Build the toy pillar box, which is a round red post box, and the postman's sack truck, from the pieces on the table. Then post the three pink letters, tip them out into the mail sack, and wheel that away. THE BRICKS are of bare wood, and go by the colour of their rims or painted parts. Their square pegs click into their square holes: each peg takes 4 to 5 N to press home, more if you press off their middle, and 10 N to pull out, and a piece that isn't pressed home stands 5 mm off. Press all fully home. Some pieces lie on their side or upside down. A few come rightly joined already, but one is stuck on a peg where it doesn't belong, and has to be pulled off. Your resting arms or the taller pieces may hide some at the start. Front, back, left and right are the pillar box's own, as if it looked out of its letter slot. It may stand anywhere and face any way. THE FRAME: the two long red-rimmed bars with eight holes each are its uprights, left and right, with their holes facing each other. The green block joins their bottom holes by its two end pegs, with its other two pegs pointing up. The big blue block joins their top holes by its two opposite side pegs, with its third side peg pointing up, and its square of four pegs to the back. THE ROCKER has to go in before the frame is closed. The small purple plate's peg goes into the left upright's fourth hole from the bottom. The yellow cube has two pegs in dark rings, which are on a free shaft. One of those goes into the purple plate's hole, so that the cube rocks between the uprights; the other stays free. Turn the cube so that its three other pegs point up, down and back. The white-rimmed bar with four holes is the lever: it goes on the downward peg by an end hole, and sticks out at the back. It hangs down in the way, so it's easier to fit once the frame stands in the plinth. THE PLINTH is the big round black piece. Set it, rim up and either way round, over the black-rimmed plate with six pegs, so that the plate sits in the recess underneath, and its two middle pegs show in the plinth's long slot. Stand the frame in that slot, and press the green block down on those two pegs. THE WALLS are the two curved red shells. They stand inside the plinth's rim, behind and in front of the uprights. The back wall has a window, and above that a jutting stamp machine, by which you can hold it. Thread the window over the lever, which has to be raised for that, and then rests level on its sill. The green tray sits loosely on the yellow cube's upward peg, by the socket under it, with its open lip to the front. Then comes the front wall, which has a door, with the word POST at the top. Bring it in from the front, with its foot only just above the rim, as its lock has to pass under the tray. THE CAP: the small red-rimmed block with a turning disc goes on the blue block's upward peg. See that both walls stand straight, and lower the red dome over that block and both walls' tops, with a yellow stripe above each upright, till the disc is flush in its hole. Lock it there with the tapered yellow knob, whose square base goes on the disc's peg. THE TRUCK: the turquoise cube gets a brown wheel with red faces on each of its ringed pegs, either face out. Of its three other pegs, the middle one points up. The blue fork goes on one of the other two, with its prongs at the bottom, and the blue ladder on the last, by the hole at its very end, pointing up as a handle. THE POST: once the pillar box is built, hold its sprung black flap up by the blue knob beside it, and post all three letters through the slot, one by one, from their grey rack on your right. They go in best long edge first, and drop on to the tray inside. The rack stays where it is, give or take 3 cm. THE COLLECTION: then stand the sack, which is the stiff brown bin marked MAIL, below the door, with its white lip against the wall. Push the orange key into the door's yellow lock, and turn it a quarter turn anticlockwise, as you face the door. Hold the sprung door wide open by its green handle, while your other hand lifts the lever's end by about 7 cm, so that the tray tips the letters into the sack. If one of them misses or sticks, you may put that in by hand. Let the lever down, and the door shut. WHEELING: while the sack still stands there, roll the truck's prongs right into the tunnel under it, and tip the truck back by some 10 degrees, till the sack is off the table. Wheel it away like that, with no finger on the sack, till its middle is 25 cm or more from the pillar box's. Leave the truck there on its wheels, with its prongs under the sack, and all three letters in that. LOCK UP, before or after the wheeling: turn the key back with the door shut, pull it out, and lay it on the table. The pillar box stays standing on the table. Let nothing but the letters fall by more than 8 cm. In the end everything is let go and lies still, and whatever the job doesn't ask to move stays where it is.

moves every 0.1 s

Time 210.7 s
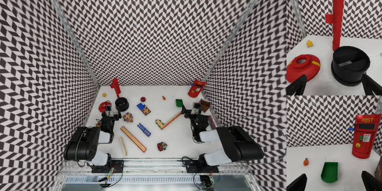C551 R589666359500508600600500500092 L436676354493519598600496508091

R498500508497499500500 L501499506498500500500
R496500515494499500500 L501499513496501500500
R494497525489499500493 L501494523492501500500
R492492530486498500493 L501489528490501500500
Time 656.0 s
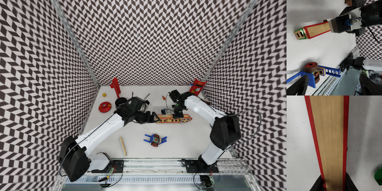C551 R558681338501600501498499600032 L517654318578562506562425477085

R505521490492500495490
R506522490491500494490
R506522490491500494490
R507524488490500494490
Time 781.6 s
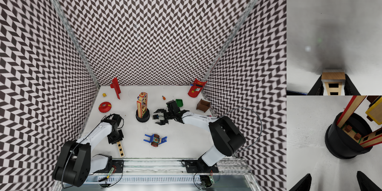C551 R520686339429568520489462592076 L451700296507599486591500543032

L500500501500500500469
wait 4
L500497500
L500494500
L500490500
L500486500
L500482501
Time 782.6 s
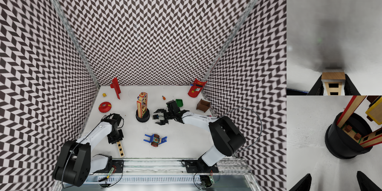C551 R520686339429568520489462592076 L452699296507599485591500543032

L499479501
L499480505500498500490
L499482510500496500490
L498484517501494500490
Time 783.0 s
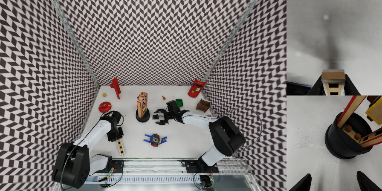C551 R520686339429568520489462592076 L452694299508599488590498543032

L497487521501492500490
L495488527502490500490
L495487533503489500490
R498493500503498501500 L493486541504487500490
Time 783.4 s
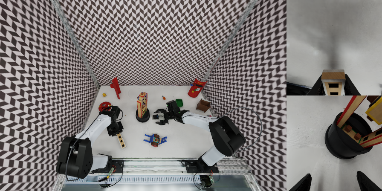C551 R520686339429568520489462592076 L451690309509599491586497551032

R497486500507497501500 L491486547505485500490
R496475502512495502500 L486486557506482500490
R495464504517494503500 L482486564507480500490
R494447504525492504505 L476488570508479499490
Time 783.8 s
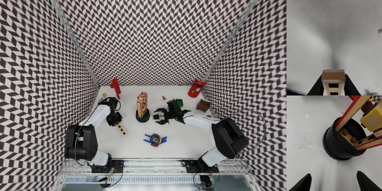C551 R520681339427565523486454588077 L447687328509600498576494565032

R493437504531491504505 L472490572509478499490
R492434504536490503507 L477489572507479499490
R492436503538490503500 L484486572505480500490
R487461507536492502500 L509481562501485500490
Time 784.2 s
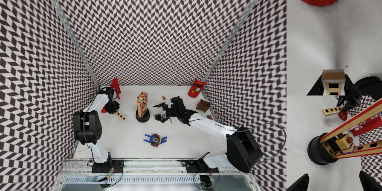C551 R518662340421551534482428567085 L440684353509599509561488578032

R483483511535493502500 L528479548496489499490
R481504512532495501500 L539481530491492499490
R481511513530496502500 L544486517489493500490
R483507512528498503500 L537492505487493501490
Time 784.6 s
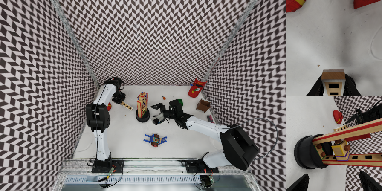C551 R513666341419542540478413545085 L453678370510599508556488582032

R484499510528498504500 L531494498487492501490
R487493508526499505500 L526497494489493502490
R489492506523500505500 L524500491490494502490
R491493504520500504500 L518505486491495502490
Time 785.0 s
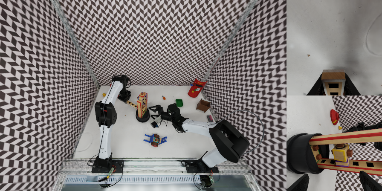C551 R510669342417532545479406529085 L462677371510600502552493585032

R493494502517500504500 L513509486493496502490
R494494501515501504500 L509509485495497501490
R496495500513501503500 L508508486496497501490
R494495501511501502500 L509501490
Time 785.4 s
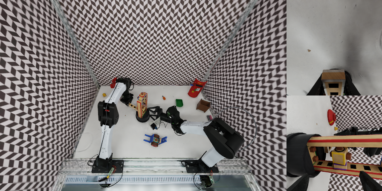C551 R508669342415524547481403516085 L466682367508599494550502587032

R492495503509501502500 L511492494
R491497505507501502500 L510489495503499500490
R491498506505501501500 L509488495503500500490
R491495507505502501500 L507488495503500500490
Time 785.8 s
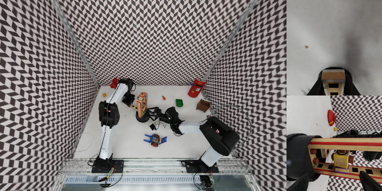C551 R506671342415523547481403513085 L470683366508599493549502587032

R490491507505502502500 L506488495503500500490
R491491507505502502500 L504488495503500500490
R492493507504501502500 L504488495
R494493506504501502500 L503488496
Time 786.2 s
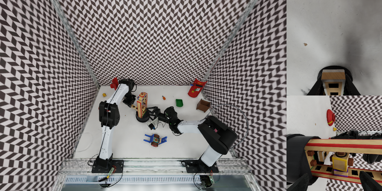C551 R504671343415522548482402512085 L471683365508599494549501587032

R495492505503501502500 L501488497
R496492504503502502500 L500488498
R496492504503502501500 L500487498
R496492503503502501500 L500487498
R496492503503501502500 L500488498
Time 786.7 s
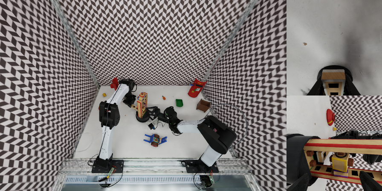C551 R504671344415522548482402512085 L471683365508599494549501587032

R497492503503501502500 L500487498
R497492503503501501500 L500487498
R497492504503501501500 L500487498
R497492504503501501500 L500488498
R497493504503501501500 L500487498
R498493503503502501500 L499488498
R498493503503502501500 L499490498
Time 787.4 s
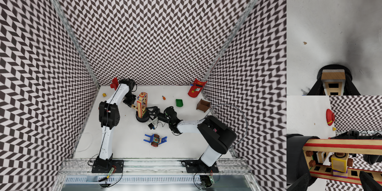C551 R504670344415521548482402512085 L472682365508600495549501587032

R498493503503501501500 L499491498
R497493503503501501500 L499491498
R497493503503501501500 L499491498
R498493503503501501500 L499490498
R497493503503501501500 L499491499
R498493503503501501500 L499494499
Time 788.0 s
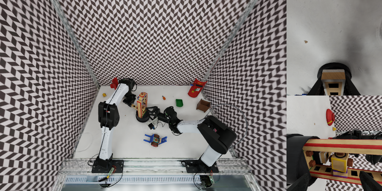C551 R504670344415521548482402512085 L472680364509600496549499587032

R498493503503502501500 L498498499
R498493503503502501500 L498499499
R498493503503501501500 L498499499
R497493503503501501500 L498499499
R497494503503501501500 L498499499
R498493503503501501500 L498499499
R498496503502501501500 L500499499
R499498502501501500500 L502498499501500502490
R497497504 L504496497502501503490
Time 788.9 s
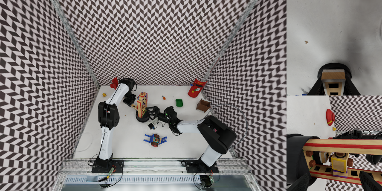C551 R504670344415522548482402512085 L472680364507600497549499587032

R496496505501502501500 L505494496503501505490
R496495505 L504495497503501504490
R495495506502502501500 L503495499503500504490
R494495506502502501500 L501496500503499504490
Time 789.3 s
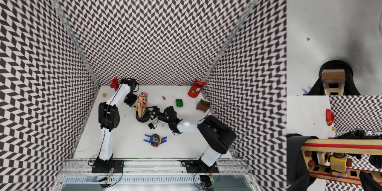C551 R504670344415521548482402511085 L474678362503600498551500586032

R494495506502502501500 L502497500502499503490
R495495505502503501500 L503497500502500502490
R496496504502502501500 L502497500
R496497503 L501497500
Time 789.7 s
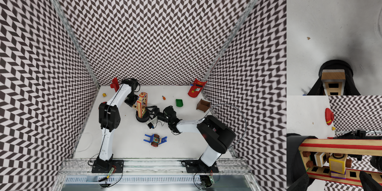C551 R503670345415521549482402511085 L474677362501600500551500586032

R496496503 L501498501
R496496504
R496495503
R496495503
R496495503
R497495503
R497495503
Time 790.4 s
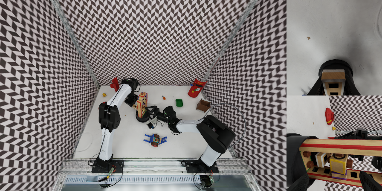C551 R503670345415521549482402511085 L474677362501600500551499586032

R497495503
R497495503
R497495503
R497495503
R498495502
R498495502
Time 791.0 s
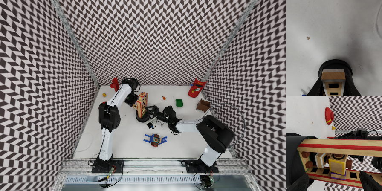C551 R502670345416521549482402511085 L475677362501600501551499586032

R499496501
R499496501
R499496501
R498496501
R499496501
R499497501
R499497501
R499497501
R499497501
R499497501
R499497501
R499497501
R499497501 L500500500
R499498501
L500499500
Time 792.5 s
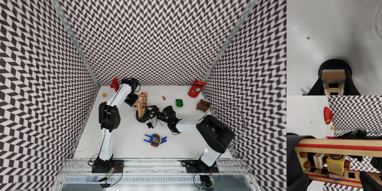C551 R502669346416520550483402510085 L475676362501600501551499586032

hold
L500500499
L500500499499499500490
hold
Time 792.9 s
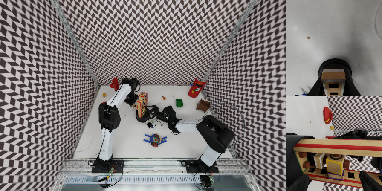C551 R502669346416519550483402510085 L475676362501600501551498586032

hold
L500503499
L500503499
L500503499
L500503499
L500503499
L500503499
L500503499
L500503499
L500503499
L500503499
L500503499
L501503499
L501502499
L501502500
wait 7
L500500500
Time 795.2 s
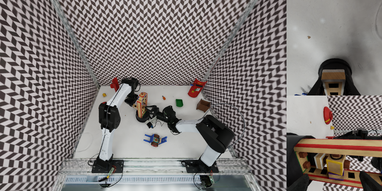C551 R502669346416519550483402510085 L475676362501600500550499587032

L500498500
L501497500
L501496500501500499490
L501495500
L501495500
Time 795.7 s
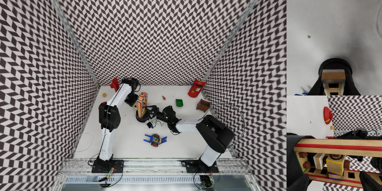C551 R502669346416519550483402510085 L475676362501600500550499587032

L500495500
L500495501
L500495501
L500495501
L500495501
L500495501
L500495501
L500495501
L500495501
L500496501
L500496501
L500496501
L500496501
L500496501
L500496501
L500496501
L500496501
L500496501
L500496501
L500496501
L500496500
L500497500
L500497500
L500498500
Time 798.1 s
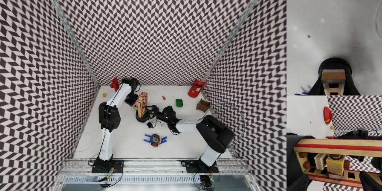C551 R502669346416519550483402510085 L475675362502600500550499587032

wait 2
L500498500
L500497500
L500497500
L500496500
L500495500
L500495500502500500490
L500496500
L500498500
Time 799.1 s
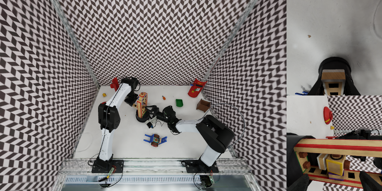C551 R502669346416519550483402510085 L475674362502600501550498587032

hold
hold
hold
hold
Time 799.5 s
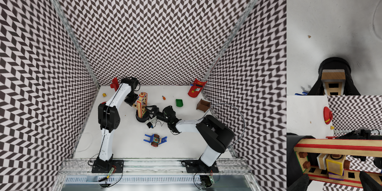C551 R502669346416519550483402510085 L475674362502600502550497587032

hold
hold
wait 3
R497500502 L500497500499500502490
R495500504 L500494500499500503490
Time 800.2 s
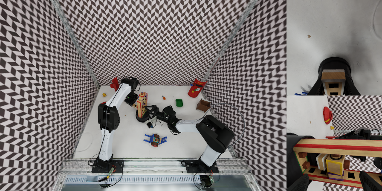C551 R502669346416519550483402510085 L475674362502600502550497587032

R493501505 L498497501498499501490
R493503504 L498503501496499497490
R492505504 L499508499493499494490
R491505505 L502509498492500491490
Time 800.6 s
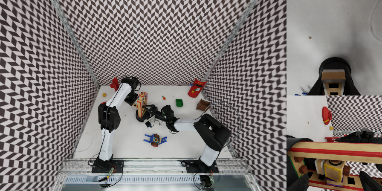C551 R499669347415519550484402509085 L474673362500600503550497587032

R490505506 L503511498492500489490
R492505506 L503511498492500489490
R495505504 L503509498493500491490
R495505504 L505510497492501490490
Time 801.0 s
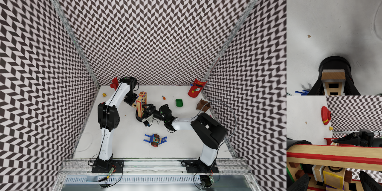C551 R496669349415518550484402508085 L474674363505600500549498587032

R495505504 L506511497492501489490
R494506504 L506512497491501488490
R496507502 L506512496491501487490
R497507502498501498500 L506510496492501489490
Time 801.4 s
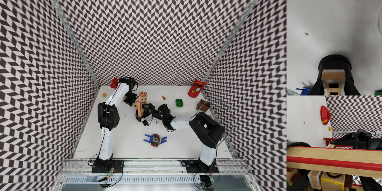C551 R494669350415518550484402508085 L475676362512599496549498587032

R498506501 L505508497493501491490
R499505501 L505507497494500493490
R500506501 L505507497495500494490
R501506501 L504506497495500495490
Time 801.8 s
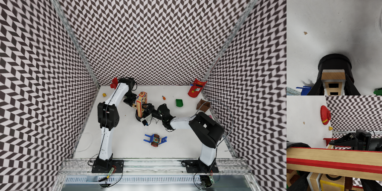C551 R494669351416518550484402508085 L475677362514599495549497587032

R501506500 L504506497495500495490
R501506500 L504506497495500495490
R501505500 L504506497495500495490
R501505500 L504506497495500495490
R501505500 L504506497495500495490
R501505500 L503505497495500496490
R501505500 L501503498497500497490
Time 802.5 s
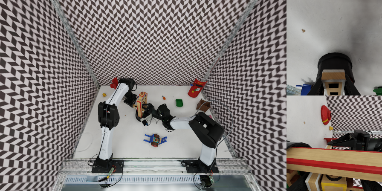C551 R494669351416518550484402508085 L476678362517598492549498587032

R501505500
R500503500
R500503500
R500502500
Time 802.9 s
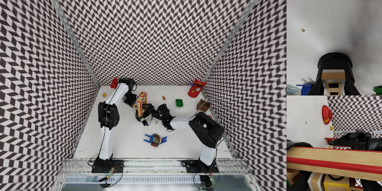C551 R494670351416520551483402509085 L476678362518598491549499587032

hold
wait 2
R500501500500501501460
R500501500500501501460 L500501500
R500501500500501501460
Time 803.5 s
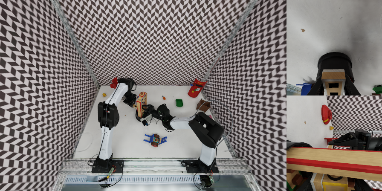C551 R494670351416519551483402509060 L476678362519598491549498587032

R501503500500501501460
R501503500500501501460
R501503499500501501460
R501502499 L501502499
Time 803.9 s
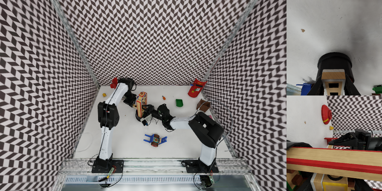C551 R494670351416519551483402509060 L476678362519598491549498587032

R501502499 L502502499498500499490
R501501499 L502503499497500497490
R501500499 L502504499497500496490
L503505499496500495490
R501499499 L504505499495500494490
